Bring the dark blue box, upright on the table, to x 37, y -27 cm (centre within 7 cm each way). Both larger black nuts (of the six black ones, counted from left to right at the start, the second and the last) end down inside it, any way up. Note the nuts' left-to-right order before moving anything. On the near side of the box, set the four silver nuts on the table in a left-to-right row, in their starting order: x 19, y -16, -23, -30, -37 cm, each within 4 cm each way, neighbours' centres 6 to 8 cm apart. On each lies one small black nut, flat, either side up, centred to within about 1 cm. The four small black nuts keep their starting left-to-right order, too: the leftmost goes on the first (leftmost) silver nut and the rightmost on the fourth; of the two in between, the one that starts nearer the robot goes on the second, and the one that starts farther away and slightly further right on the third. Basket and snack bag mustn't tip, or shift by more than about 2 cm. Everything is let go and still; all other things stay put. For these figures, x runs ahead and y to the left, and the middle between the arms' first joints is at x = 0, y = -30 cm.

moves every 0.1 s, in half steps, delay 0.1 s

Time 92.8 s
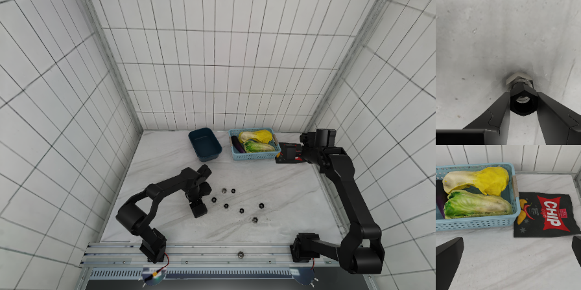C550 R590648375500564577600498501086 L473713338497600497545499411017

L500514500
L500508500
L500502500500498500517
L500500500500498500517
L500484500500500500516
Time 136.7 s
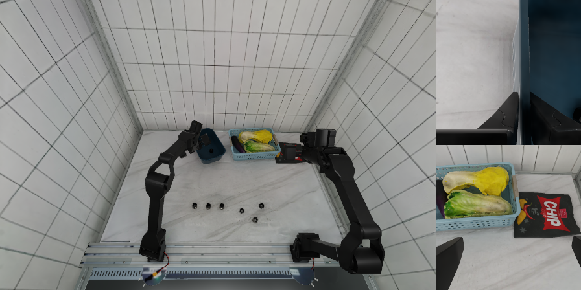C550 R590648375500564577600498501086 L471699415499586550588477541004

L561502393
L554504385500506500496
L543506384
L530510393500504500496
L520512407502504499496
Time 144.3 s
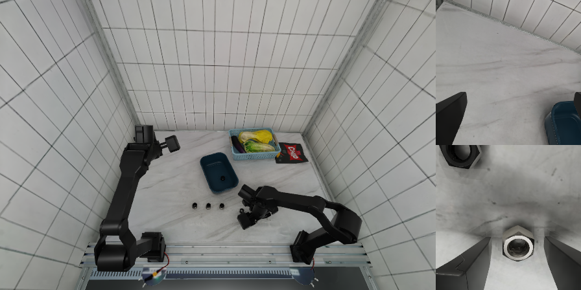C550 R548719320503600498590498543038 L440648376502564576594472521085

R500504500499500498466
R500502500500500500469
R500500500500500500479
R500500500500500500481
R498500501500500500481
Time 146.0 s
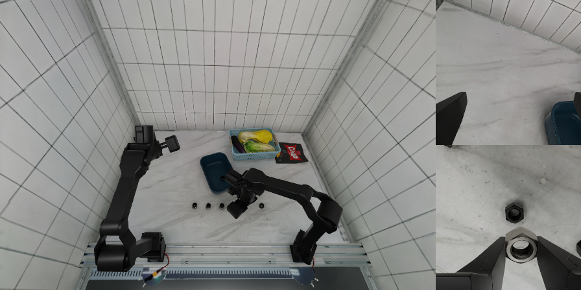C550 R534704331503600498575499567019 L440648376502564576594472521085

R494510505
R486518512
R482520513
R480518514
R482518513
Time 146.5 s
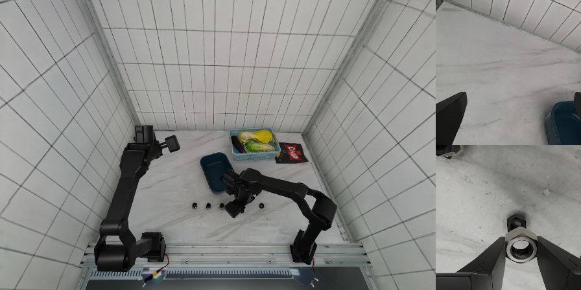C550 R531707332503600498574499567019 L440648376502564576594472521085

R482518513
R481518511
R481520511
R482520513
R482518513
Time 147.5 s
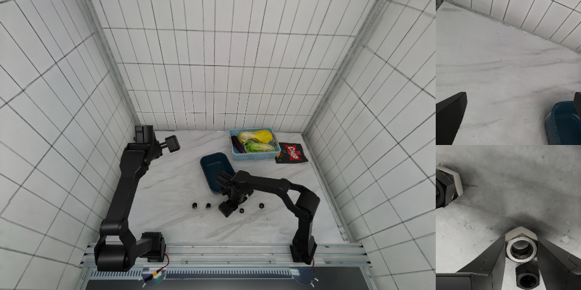C550 R525718337503600498574499567019 L440648376502564576594472521086

R500502500499500498518
R500500500499500498518
R500480500500500500517
R500460500
R521454487500494500500
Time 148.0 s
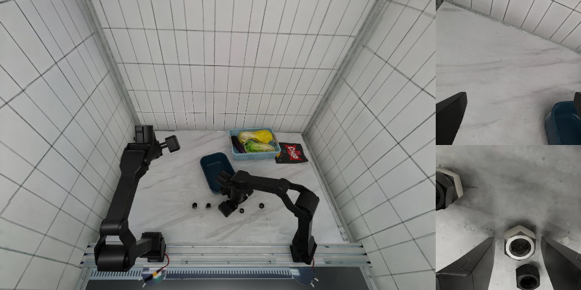C550 R525717337503600498574499567036 L440648376502564576594472521086

R539460475500488500500
R530478482500492500500
R510492494
hold
hold
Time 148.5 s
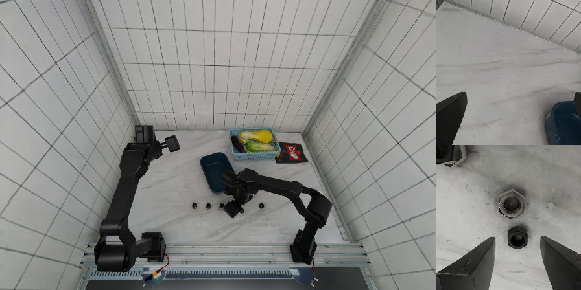C550 R530710334503600497571499570036 L440648376502564576594472521086

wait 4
R505510496
R509520492500498500500
R512526490
R513526491
R510520494500496500500
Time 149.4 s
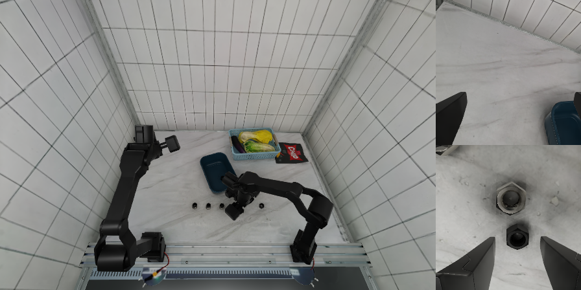C550 R532714332503600497571499571036 L440648376502564576594472521086

R505522496
R500524500
R500520500
R502512499500500500493
R500506500500500500493
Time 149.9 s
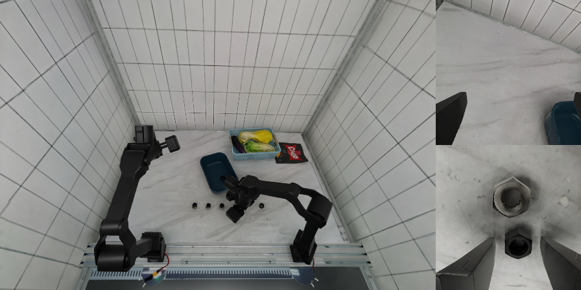C550 R533719331503600498569499572034 L440648376502564576594472521086

R500504500500500500468
R500502500500500500475
R500502500500500500482
R500502500499500498484
R500500500499500498484
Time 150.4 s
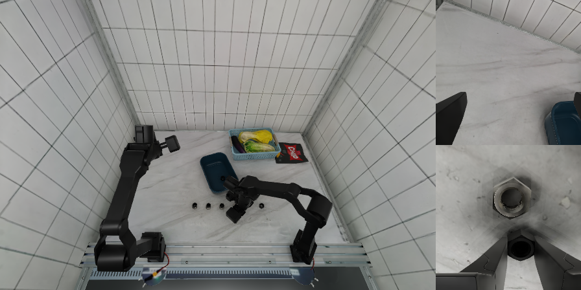C550 R533719331503600498569500572017 L440648376502564576594472521086

R500500500500500500484
R500480500
R500458500
R487452509500488500490
R473458515500476500490
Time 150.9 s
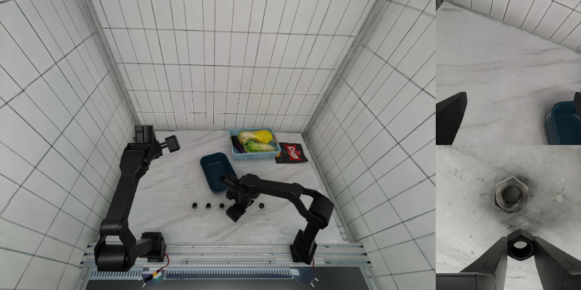C550 R533714332503600497569500573017 L440648376502564576594472521086

R479478513501482502490
R494494502500494500490
hold
hold
hold
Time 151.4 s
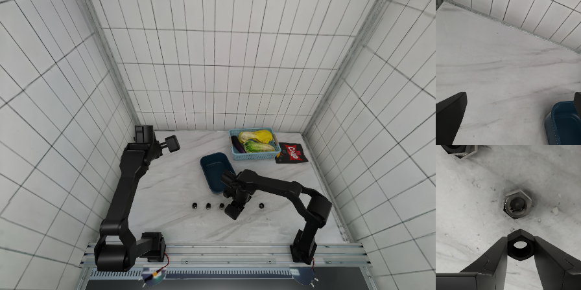C550 R530711333503600498562500579017 L440648376502564576594472521086

hold
R491504508
R482506516
R479508518
R477508519
R483506514
R492512506
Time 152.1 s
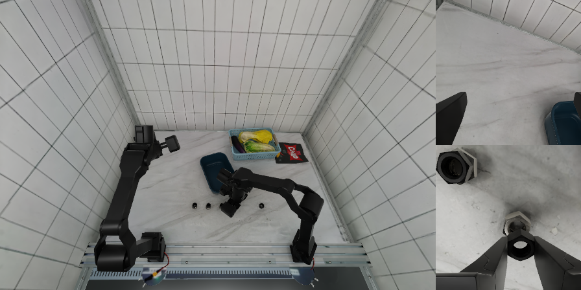C550 R526712337504600498562500579017 L440648376502564576594472521086

R498520501
R500516500
R500508500
R500502500500500500517
R500500500500500500517
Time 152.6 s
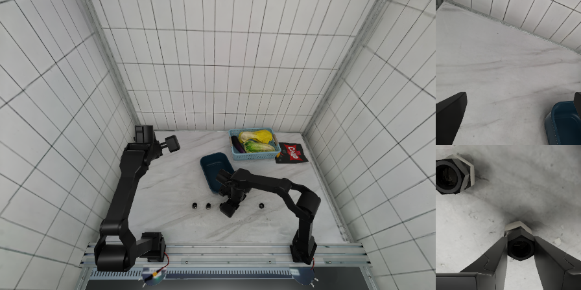C550 R525715337504600498562500579017 L440648376502564576594472521086

R502484499500500500516
R500466500
R520452502501500502508
R543446501503498503509
R533466501
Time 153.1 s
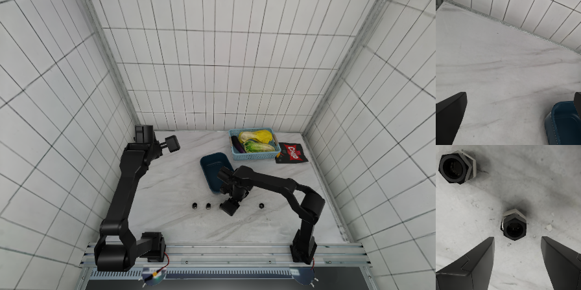C550 R528708337503600498562500579039 L440648376502564576594472521086

R510488499
R499500498
hold
hold
R514502504
R547508512500500503500
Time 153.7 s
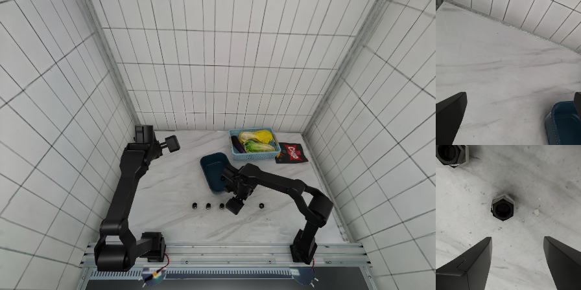C550 R531706337502600499561500579041 L440648376502564576594472521086

R587518515502500506500
R611524510504498507500
R612528499506496508500
R596526492506498508500
R560520491505498503500
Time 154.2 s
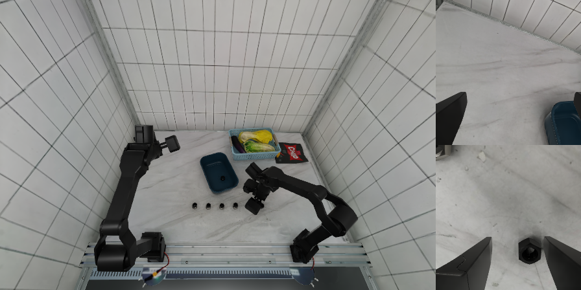C550 R554711339497600501560501580041 L440648376502564576594472521086

R523508496
R504500499
hold
hold
hold
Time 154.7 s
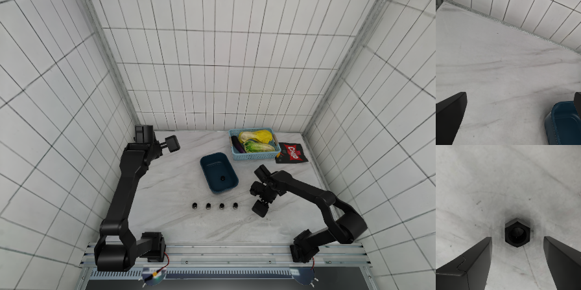C550 R559712338495600503560501580041 L440648376502564576594472521086

hold
R501510502
R501524502498498501500
R503520500
R500520500
R500526500
R500520500
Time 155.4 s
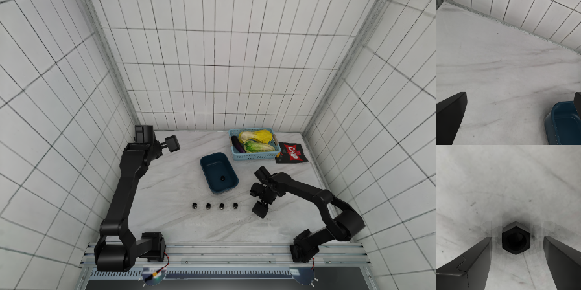C550 R559717338495600502559501580041 L440648376502564576594472521086

R502510499500500500491
R500506500500500500491
R500504500500500500467
R500502500500500500470
R500500500500500500480
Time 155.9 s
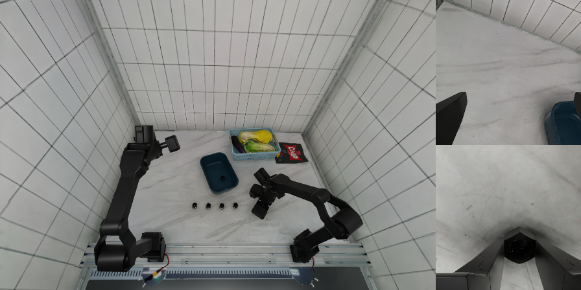C550 R559719338495600502559501581020 L440648376502564576594472521086

R500500500500500500482
R500500500500500500482
R500500500500500500482
R500482500
R500466500
R476446518503502503490
R456438532505504506490
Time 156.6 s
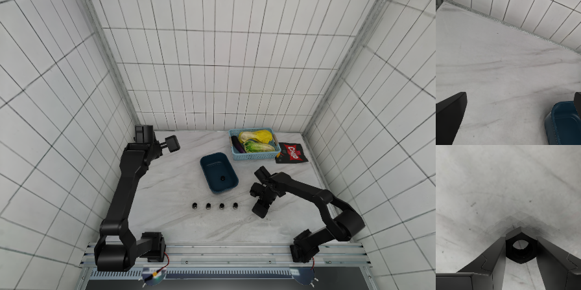C550 R559715338495600502559501581019 L440648376502564576594472521086

R444430542509506508490
R444434540506504508490
R467460526
R489488509
hold
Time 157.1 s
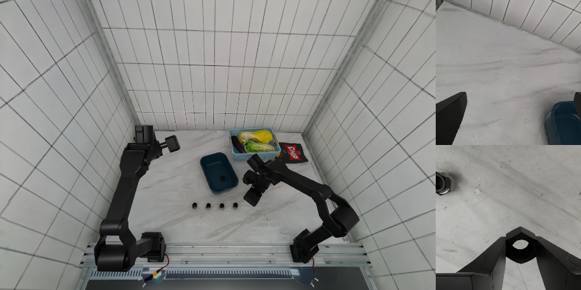C550 R548701346490599507562500579019 L440648376502564576594472521086

hold
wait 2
R495498507
R478492524504502502490
R454484547507506505490
R431478567509508508490
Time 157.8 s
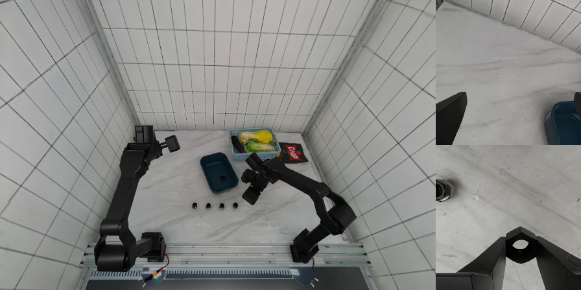C550 R545701349490599508562500578019 L440648376502564576594472521086

R413476580511508509490
R400480586513508512490
R390484586513510512490
R389488582513510512490
R391494572512508514490
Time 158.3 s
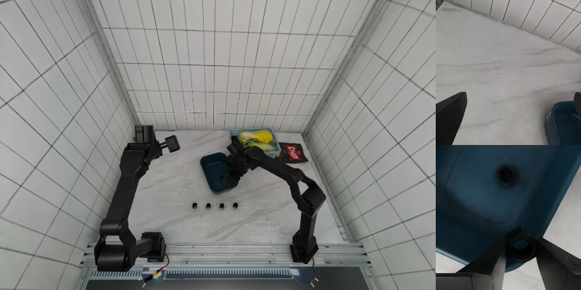C550 R521697369482597519568498573019 L440648376502564576594472521086

R400498559510508515490
R414502544508508512490
R434502533506506510490
R462502520505502506490
R487500509
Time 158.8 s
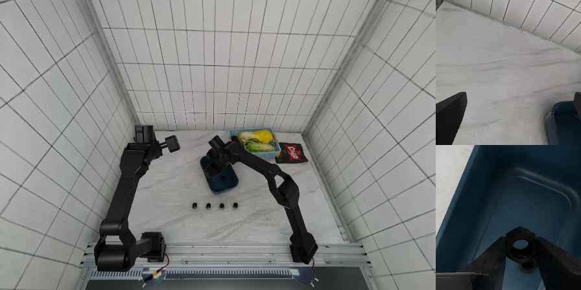C550 R500698381475593527572500569019 L440648376502564576594472521086

R498500504
hold
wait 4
R500512500495502497490
R500522500491502492490
R500530497488500489490
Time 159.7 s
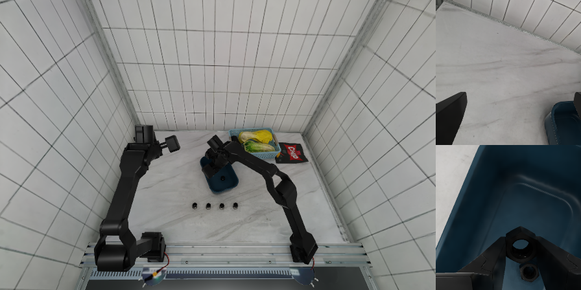C550 R499700382476593526572500569019 L440648376502564576594472521086

R500526497491500492490
R502524499492500494490
R500528500491500492490
R500530500489500491490
R502526499491500492490
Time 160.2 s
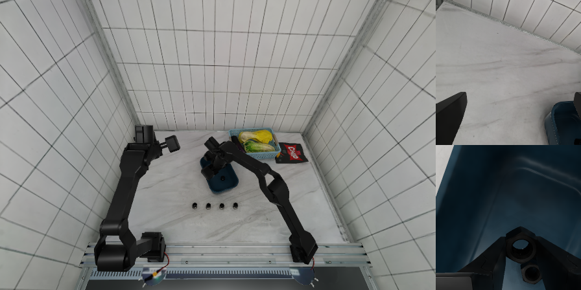C550 R499706382483597518573500569019 L440648376502564576594472521086

R502524499496500495490
R499526498
R500530500
R500532497
R502526499
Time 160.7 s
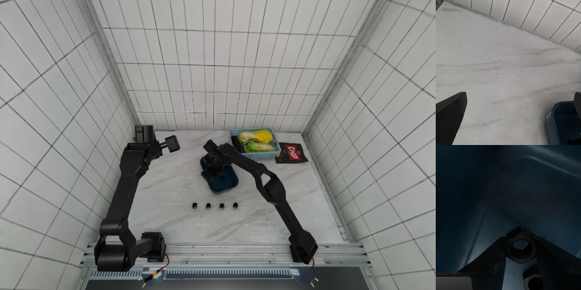C550 R499713381486598516573500569019 L440648376502564576594472521086

R499516498
R500506500
R500502500500500500517
R500502500500500500517
R499464498506500508516
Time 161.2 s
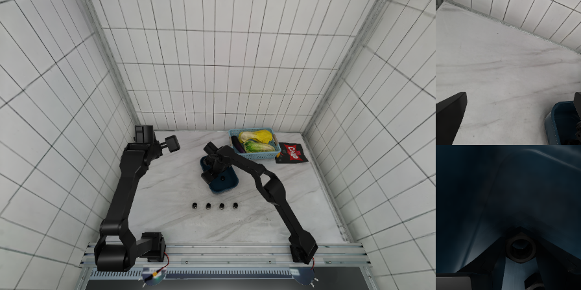C550 R499716381486598516573500569028 L440648376502564576594472521086

R498428501515500514500
R498410501517500517500
R498406501517500517500
R513422484511500509540
R527432469503500503540
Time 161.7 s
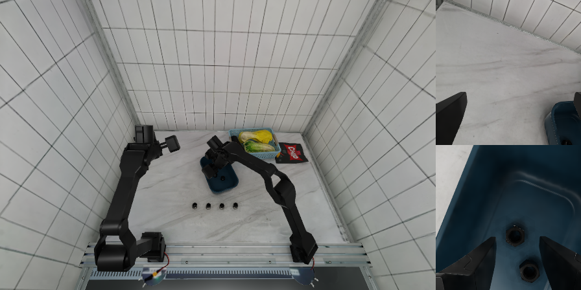C550 R499698382475593527573500569041 L440648376502564576594472521086

R520464477500500500537
R508490491500500500515
R502504499
hold
hold
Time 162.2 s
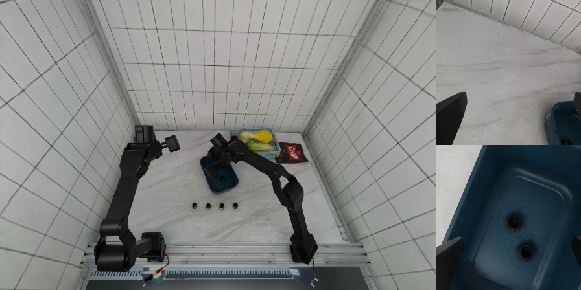C550 R502692379474593528573500569086 L440648376502564576594472521086

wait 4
R508494503500502500500
R536476517503508503500
R574450534508518506500
R609430544513526510500
R638416545518530511500
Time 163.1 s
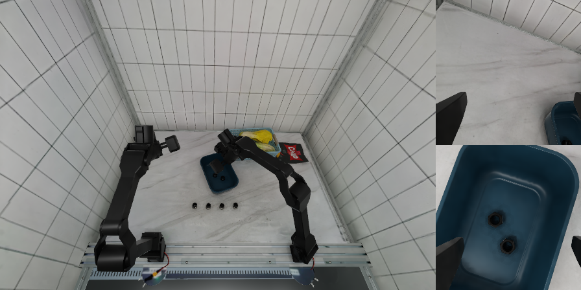C550 R512685383474591533578500563086 L440648376502564576594472521086

R663408534520536512500
R680404520523540512500
R687408501525540510500
R683418480526540509500
R672430464526540506500
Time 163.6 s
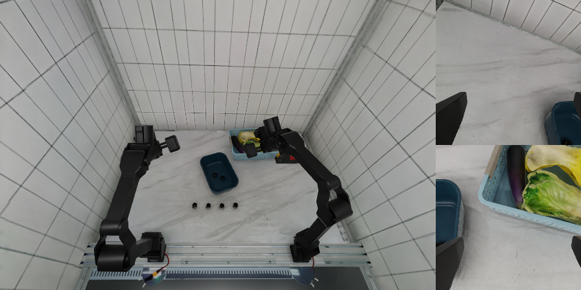C550 R554662389480579558594499533086 L440648376502564576594472521086

R651442452524538503500
R629454448523534502500
R602466450520528502500
R571478457514520501500
R542486472507512499500
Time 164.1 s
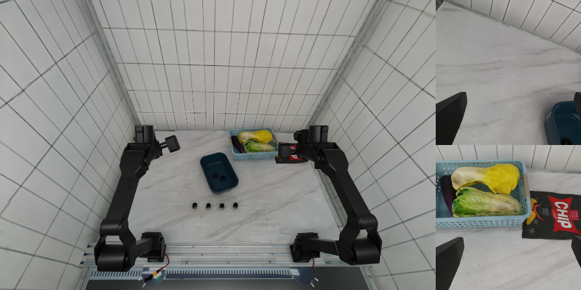C550 R587649378498566576600498504086 L440648376502564576594472521086

R515496490
hold
hold
hold
hold
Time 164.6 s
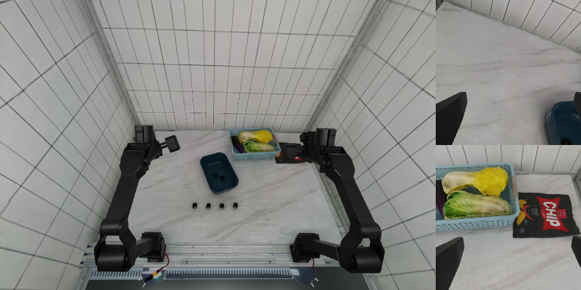C550 R590648376501564577600498501086 L440648376502564576594472521086

hold
hold
hold
hold
hold
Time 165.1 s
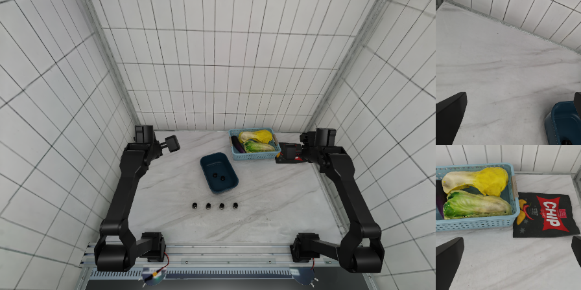C550 R590648376501564577600498501086 L440648376502564576594472521086

hold
hold
hold
hold
hold
